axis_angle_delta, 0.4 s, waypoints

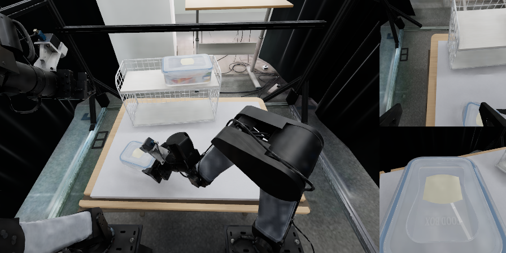R 237 124 51, 29 84 -47, 94 -33 -1, 82. L 321 300 309, 70 0 -72, 0 -100 0, 94. Camera -55 -34 585, 65 2 -76, 1 -100 -2

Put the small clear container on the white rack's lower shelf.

right position: 7.6 -4.3 2.9; rotation: 0.01 -0.02 -1.00 27.0; gripper: 4.1
left position: 0.0 0.0 0.0; rotation: -0.02 -0.39 -0.92 0.1; gripper: 9.5
